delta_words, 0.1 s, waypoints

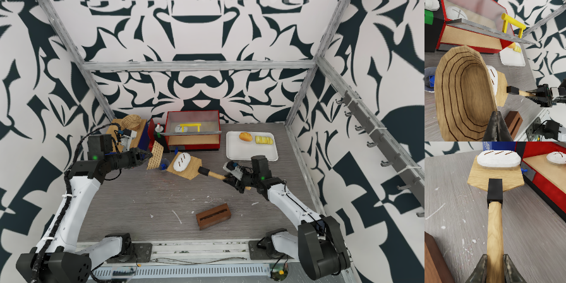R 64 746 386, -81 50 31, 35 -1 94, 19. L -255 607 420, 64 52 57, 73 -64 -23, 2. Camera 884, 0 78 63, 100 0 0

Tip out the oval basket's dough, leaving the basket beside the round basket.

R left 13 up 18 near 38 tipnear 1 cw 22 close 19 L left 68 down 13 away 16 tipnear 5 ccw 4 tipleft 20 close 2
